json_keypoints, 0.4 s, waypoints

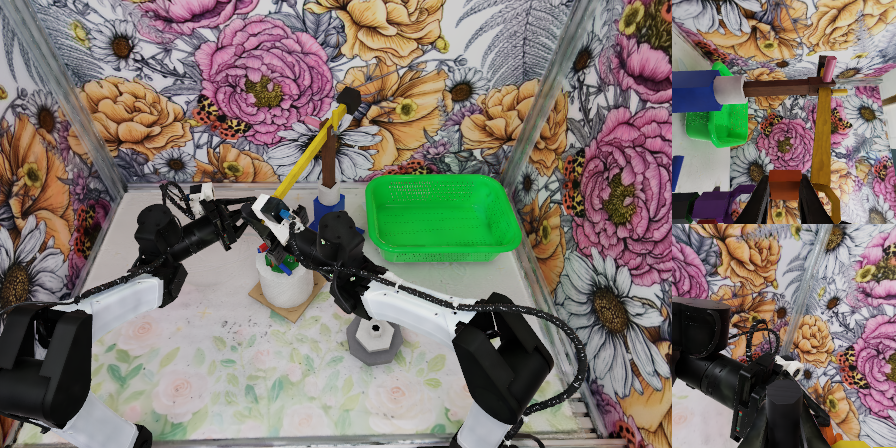R 346 91 329, 51 85 11, 80 -52 28, 20. L 418 106 274, 58 -81 6, -5 3 100, 21. Camera -145 -50 876, 65 -1 -76, -2 -100 0
{"right": {"points": [284.5, -10.6, 314.8, 330.2, 101.8, 323.0, 361.9, 81.1, 334.2]}, "left": {"points": [348.2, 203.4, 267.7, 417.2, 106.9, 294.8, 419.3, 105.6, 253.8]}}

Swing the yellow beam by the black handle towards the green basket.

{"right": {"points": [282.4, -10.7, 328.7, 336.2, 96.2, 342.2, 352.5, 85.5, 346.8]}, "left": {"points": [350.5, 206.4, 269.0, 419.7, 109.6, 287.6, 421.1, 108.9, 267.7]}}
